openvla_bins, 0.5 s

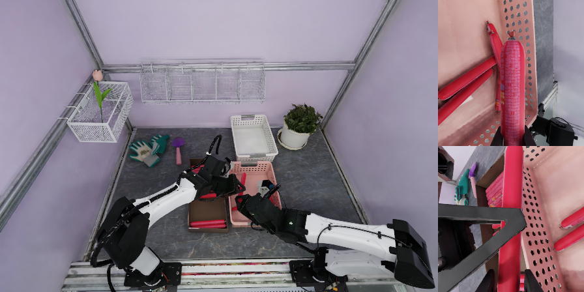R 78 206 764, -47 -15 87, 66 59 46, 28. L 89 170 798, 77 27 58, 63 -40 -66, 16. Camera 870, 0 -64 -77

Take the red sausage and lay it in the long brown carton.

155 142 121 118 144 88 77 103 136 134 159 142 183 26
